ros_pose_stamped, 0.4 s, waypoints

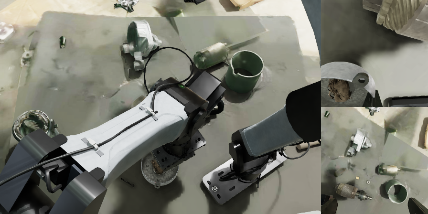R 273 -277 304, 45 -1 -89, 1 -100 2, 92. L 100 -103 51, 0 -3 -100, -4 -100 3, 3. Camera -76 53 704, 40 -26 -88, -54 -84 1
right_pose: {position: {x: 0.2730, y: -0.2771, z: 0.3038}, orientation: {x: 0.973, y: 0.006, z: 0.230, w: 0.007}}
right_gripper: {position: 0.0922}
left_pose: {position: {x: 0.0997, y: -0.1033, z: 0.0509}, orientation: {x: 1.000, y: -0.019, z: 0.001, w: 0.016}}
left_gripper: {position: 0.0033}

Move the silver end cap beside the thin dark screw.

right_pose: {position: {x: 0.2730, y: -0.2771, z: 0.3040}, orientation: {x: 0.973, y: 0.006, z: 0.231, w: 0.007}}
left_pose: {position: {x: 0.0959, y: -0.1026, z: 0.0325}, orientation: {x: 1.000, y: -0.020, z: -0.005, w: -0.007}}
left_gripper: {position: 0.0000}
